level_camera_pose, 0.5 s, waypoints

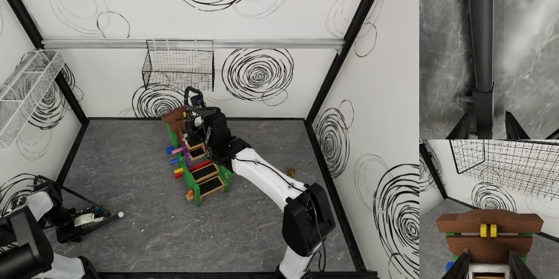R -52 592 578, -46 32 83, 88 0 48, 46. L -459 877 286, 5 100 -6, 49 -8 -87, 41. Camera 897, 1 77 64, 100 -1 0
R487648394454532583588500548046 L385719322505600494549492413041

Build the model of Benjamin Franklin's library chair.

R489646392456531584589500546046 L385720322503600495549494413042
